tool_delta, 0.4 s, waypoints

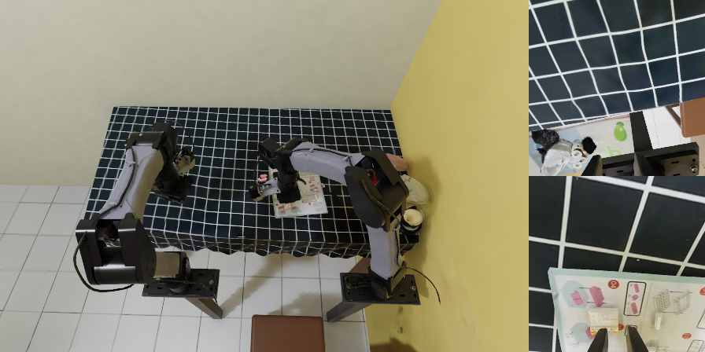R 59 844 435, 0 100 1, -19 -1 98, 16. L -250 742 382, 0 100 -1, 96 0 -28, 26. Camera 879, -1 85 52, 100 1 0

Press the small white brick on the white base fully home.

R497495480501500500501 L500500500500500500501
